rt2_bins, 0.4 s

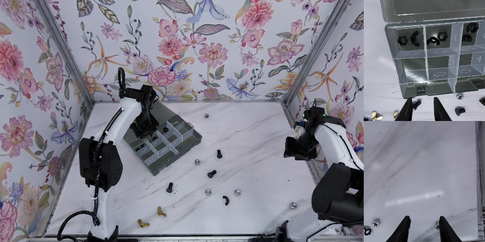R 303 -396 138, 13 0 -99, -26 -97 -3, 40. L 394 188 155, 6 -2 -100, 58 -81 5, 30. Camera -124 40 870, 64 0 -76, -1 -100 -1

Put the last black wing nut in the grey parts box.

0 128 128 128 128 128 128 147 80 50 130 126 130 104 163
